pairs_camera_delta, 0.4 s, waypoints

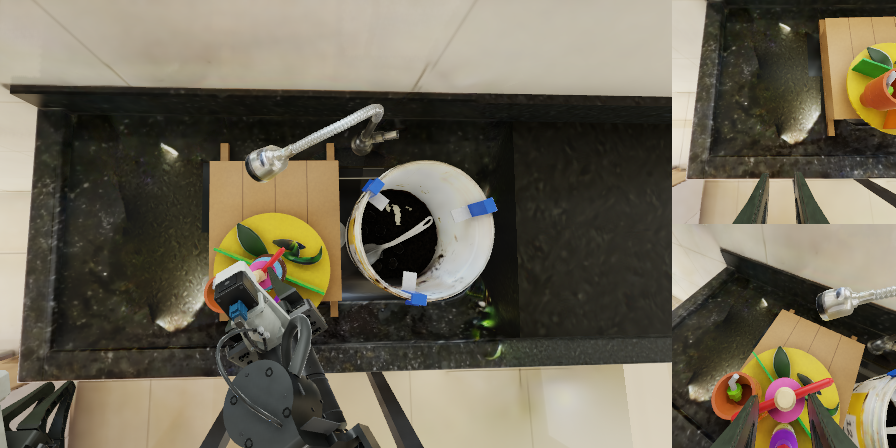R -99 77 414, -44 -63 64, 86 -50 10, 41. L -344 208 393, -6 -50 86, 100 0 7, 22. Camera 692, 6 -8 -99

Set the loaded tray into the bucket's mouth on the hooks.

R: position x=-3 y=-6 z=+7 rotation rx=-0.1 ry=+0.0 rz=-0.1 grip=-1 | L: position x=+0 y=+0 z=+0 grip=+1
